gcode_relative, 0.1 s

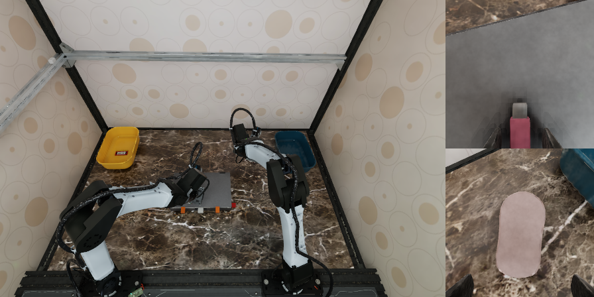R 526 -210 77, 56 -33 -76, -50 -87 1, 87. L 325 44 52, 53 -14 -84, -26 -97 0, 35. Camera -129 -50 875, 65 -2 -76, -1 -100 2

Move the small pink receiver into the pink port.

T1 G91 G1 X0.0 Y0.0 Z0.0 A0.0 B0.0 C0.0 S88.3
T2 G91 G1 X0.0 Y0.0 Z0.0 A0.0 B0.0 C0.0 S5.1
